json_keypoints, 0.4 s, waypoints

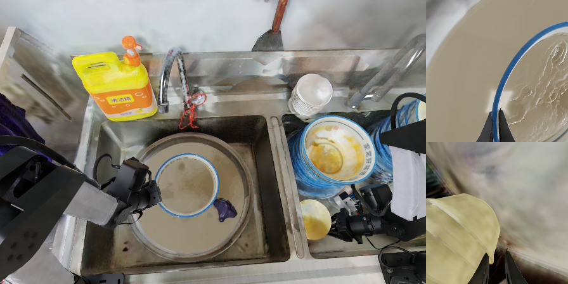R 107 -262 52, -1 64 -77, -46 -68 -57, 16. L 236 254 97, 30 -31 -90, 24 -89 38, 4. Camera 64 119 846, 41 -6 -91, -6 -100 4
{"right": {"points": [107.4, -339.2, 143.8, 114.9, -249.6, 62.3, 98.3, -274.5, 41.5]}, "left": {"points": [199.3, 290.8, 205.7, 238.5, 243.2, 102.0, 232.6, 265.0, 92.6]}}

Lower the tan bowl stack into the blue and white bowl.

{"right": {"points": [101.0, -339.7, 140.1, 107.6, -250.3, 58.2, 90.2, -275.1, 37.9]}, "left": {"points": [199.3, 290.8, 205.7, 237.9, 245.2, 101.1, 233.1, 263.0, 93.5]}}
